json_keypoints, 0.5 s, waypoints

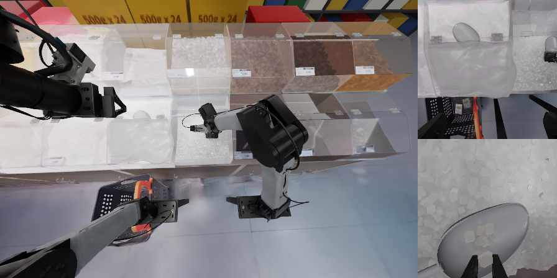R 398 -31 -40, 39 6 -92, 92 -4 38, 16. L 277 270 315, 48 -1 -88, -1 -100 0, 92. Camera 52 -1 570, 43 -3 -90, -4 -100 1
{"right": {"points": [351.7, -37.7, 70.9, 381.5, -30.0, -46.4, 414.7, -31.5, -32.6]}, "left": {"points": [220.0, 271.4, 420.5, 276.6, 214.1, 315.3, 277.9, 326.3, 314.7]}}

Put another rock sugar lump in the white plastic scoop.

{"right": {"points": [361.3, -40.1, 38.2, 384.0, -40.0, -82.2, 429.8, -41.1, -63.4]}, "left": {"points": [220.0, 271.4, 420.5, 276.6, 214.1, 315.4, 277.9, 326.3, 314.8]}}
